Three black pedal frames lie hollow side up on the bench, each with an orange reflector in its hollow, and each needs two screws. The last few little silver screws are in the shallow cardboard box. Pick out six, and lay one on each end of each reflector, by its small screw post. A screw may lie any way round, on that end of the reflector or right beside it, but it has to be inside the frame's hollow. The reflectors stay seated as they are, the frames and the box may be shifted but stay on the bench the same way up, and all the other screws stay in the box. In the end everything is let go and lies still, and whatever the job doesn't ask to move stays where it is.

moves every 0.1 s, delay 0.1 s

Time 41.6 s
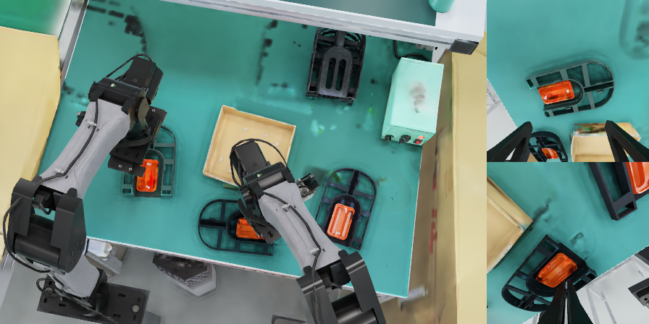C573 R509806310502600496560495420003 L449795347502600497529502596091

R498508504505497503498 L500493500
R498507504505497503498 L500494500
R498506504504498502498 L500495499
R499506502503498502498 L500496500
R499507502503498502498 L500495500
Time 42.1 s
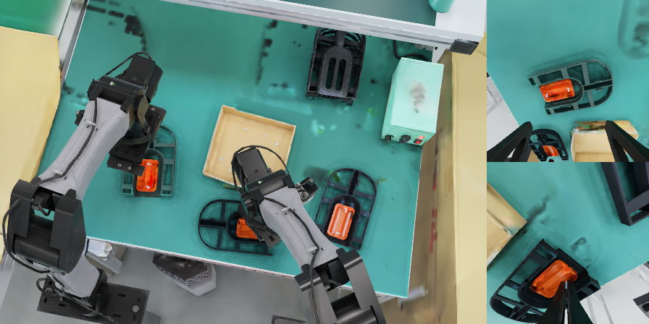C573 R509810310501600498562498422003 L449794347502600497529503596091

R500507501502498502498 L500495501
R499505501502498501498 L500496500
R499502502502498501498 L500497500
R499501501
hold
